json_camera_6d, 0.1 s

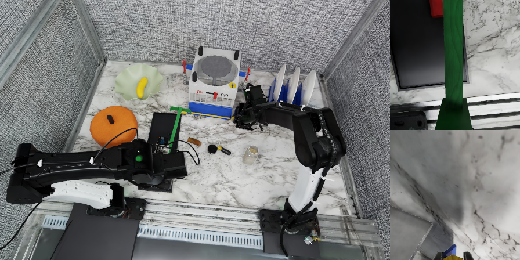R 174 -48 1003, -33 7 94, -17 98 -13, 17. L -112 154 743, 4 29 96, 98 16 -9, 20. Camera 871, 1 -51 -86
{"right": {"position": [0.174, -0.048, 1.003], "rotation": [0.929, 0.203, 0.308, -0.169, 0.977, -0.134], "gripper": 0.017}, "left": {"position": [-0.112, 0.154, 0.743], "rotation": [0.178, -0.944, 0.278, 0.983, 0.159, -0.090], "gripper": 0.020}}

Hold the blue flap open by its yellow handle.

{"right": {"position": [0.176, -0.048, 1.014], "rotation": [0.930, 0.208, 0.302, -0.171, 0.974, -0.147], "gripper": 0.000}, "left": {"position": [-0.131, 0.118, 0.747], "rotation": [0.169, -0.953, 0.251, 0.985, 0.155, -0.073], "gripper": 0.000}}
